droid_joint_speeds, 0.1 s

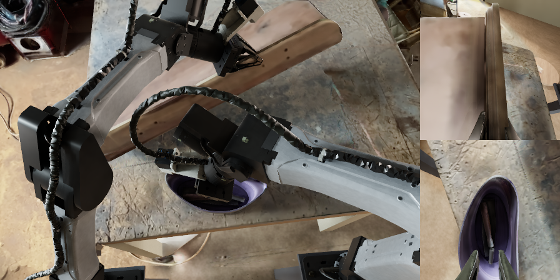R joints 55 92 73 -53 -7 -20, 188 21 129, 8 32 -95, 97 -24 1, 24. L joints -30 123 114 -35 48 20, 417 -103 230, 4 -89 -45, -95 -17 25, 18. Camera 5 7 705, 43 0 -90, -7 -100 -3

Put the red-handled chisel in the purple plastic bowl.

[-0.16, -0.42, -0.21, -0.17, 0.07, 0.17, 0.75, -0.13, -0.04, -0.25, -0.03, -0.08, 0.22, 1.00]
